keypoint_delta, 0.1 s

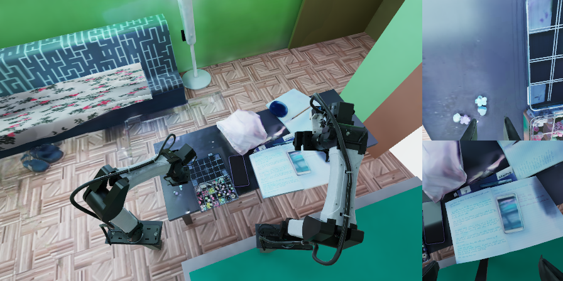R 341 683 410, 0 88 47, 100 0 -1, 92. L -142 947 362, 5 100 4, 98 -6 19, 23. Camera 993, -1 85 52, 100 1 0

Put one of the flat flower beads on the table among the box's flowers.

R500500500 L495516503497501494488498491
